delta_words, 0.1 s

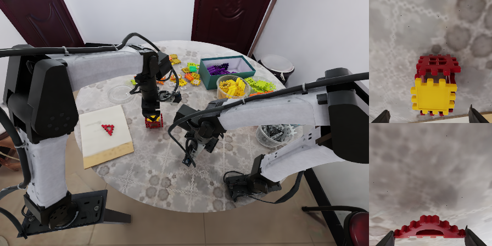R 105 525 288, 7 95 31, -86 -10 50, 71. L -95 473 394, 2 100 6, 13 6 -99, 80. Camera 563, 6 81 58, 100 -8 0

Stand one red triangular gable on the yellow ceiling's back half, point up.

R left 22 up 27 away 6 tipaway 5 cw 6 tipleft 4 close 3 L left 8 up 40 tipaway 4 ccw 1 tipright 2 open 12
